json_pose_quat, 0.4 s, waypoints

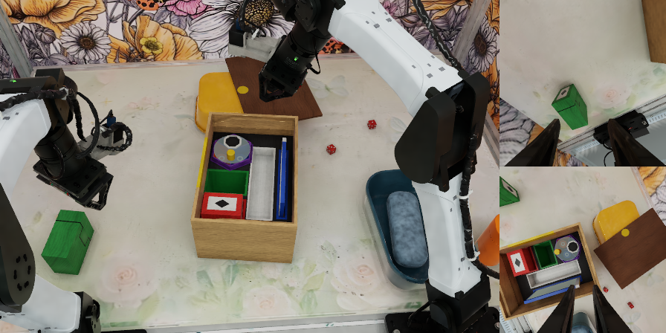R 387 -28 230, 18 38 -91, 91 -42 0, 26. L 234 304 145, 4 -4 -100, -58 -81 1, 63. Camera -240 47 813, 61 -4 -79, -6 -100 0
{"right": {"position": [0.387, -0.028, 0.230], "rotation": [0.116, -0.823, -0.525, -0.181], "gripper": 0.026}, "left": {"position": [0.234, 0.304, 0.145], "rotation": [0.011, 0.951, -0.307, 0.027], "gripper": 0.063}}

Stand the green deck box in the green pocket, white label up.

{"right": {"rotation": [0.116, -0.823, -0.525, -0.180]}, "left": {"position": [0.179, 0.366, 0.107], "rotation": [-0.001, 0.996, -0.091, -0.001], "gripper": 0.064}}
